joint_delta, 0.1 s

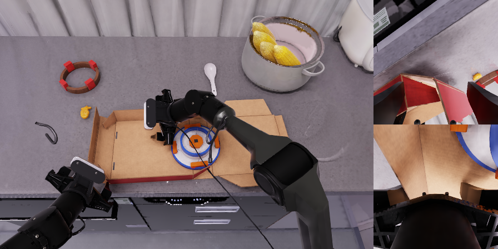R joints 34 127 -101 35 41 -85, 416 82 33, 24 59 -77, -95 -3 -32, 84. L joints -35 56 -21 47 33 -35, 232 243 56, 70 1 -72, 39 83 39, 83. Camera -8 -2 711, 52 -2 -85, -3 -100 0

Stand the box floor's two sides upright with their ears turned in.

R503518512483509488501 L496495493496492491500
